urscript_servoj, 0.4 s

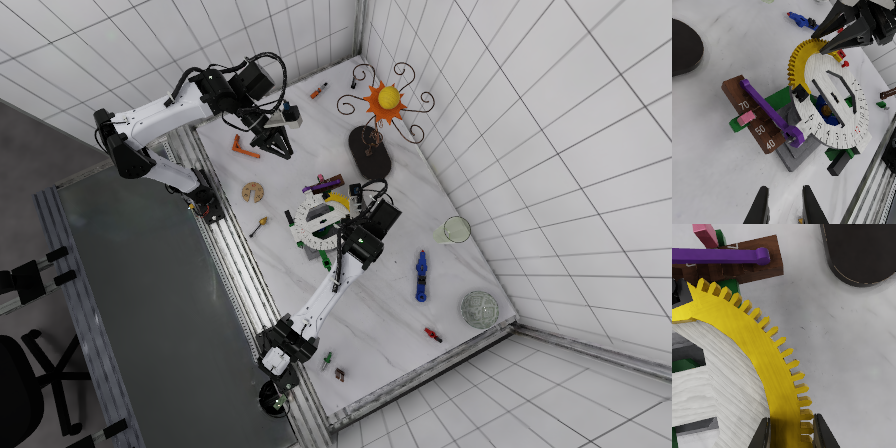R joints 27 124 124 -68 -21 -43, 420 -31 172, 13 47 -87, 96 -28 0, 26. L joints 6 84 78 -62 50 25, 323 210 241, 31 -73 -61, -58 -65 48, 21. Camera 297 -149 976, 8 16 -98, 89 -45 0
servoj([0.4628, 2.1599, 2.1673, -1.1925, -0.3690, -0.7539]) # right
rq_move(188) # right
servoj([0.1100, 1.4574, 1.3544, -1.0879, 0.8667, 0.4343]) # left
rq_move(202) # left

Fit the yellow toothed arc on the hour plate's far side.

servoj([0.4782, 2.1801, 2.1982, -1.1942, -0.3581, -0.7405]) # right
rq_move(255) # right
rq_move(203) # left
